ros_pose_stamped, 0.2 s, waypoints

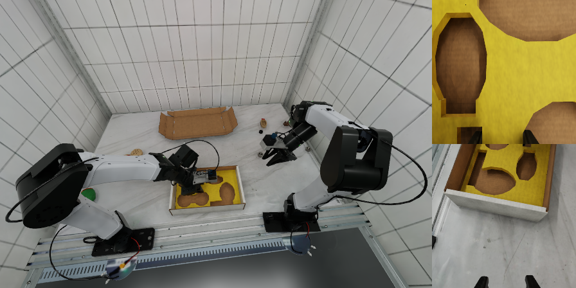R 189 -240 150, -13 66 -74, 98 17 -1, 29. L 163 26 34, 4 -49 -87, -100 4 -7, 30. Camera -164 -1 675, 66 -7 -75, -11 -99 0
right_pose: {position: {x: 0.1892, y: -0.2399, z: 0.1498}, orientation: {x: -0.601, y: -0.714, z: -0.228, w: 0.279}}
right_gripper: {position: 0.0290}
left_pose: {position: {x: 0.1634, y: 0.0258, z: 0.0339}, orientation: {x: 0.663, y: -0.705, z: 0.199, w: 0.156}}
left_gripper: {position: 0.0297}

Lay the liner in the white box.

right_pose: {position: {x: 0.1892, y: -0.2399, z: 0.1497}, orientation: {x: -0.601, y: -0.713, z: -0.228, w: 0.280}}
right_gripper: {position: 0.0292}
left_pose: {position: {x: 0.1633, y: 0.0252, z: 0.0240}, orientation: {x: 0.675, y: -0.699, z: 0.169, w: 0.165}}
left_gripper: {position: 0.0194}
